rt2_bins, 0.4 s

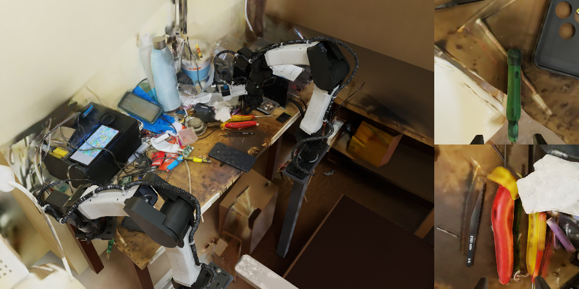R 279 -320 85, 19 16 -97, 71 -70 2, 36. L 318 342 72, 20 -26 -95, -80 -60 -1, 37. Camera -270 593 1040, 40 -54 -74, -80 -60 0

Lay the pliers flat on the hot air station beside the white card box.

0 129 128 128 128 128 127 161 129 128 128 127 128 128 158
